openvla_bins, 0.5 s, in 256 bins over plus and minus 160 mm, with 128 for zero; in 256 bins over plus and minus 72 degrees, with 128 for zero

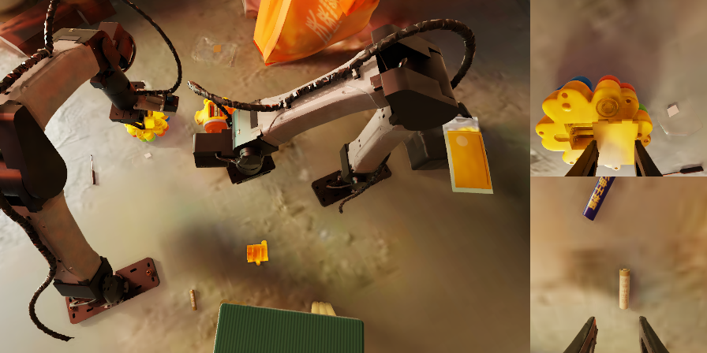R -40 -13 703, -7 20 98, 93 -34 13, 39. L -313 -144 732, 1 34 94, 0 94 -34, 34. Camera 701, -1 -33 -94

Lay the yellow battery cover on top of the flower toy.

127 128 128 128 128 128 104 128 128 128 128 128 128 59
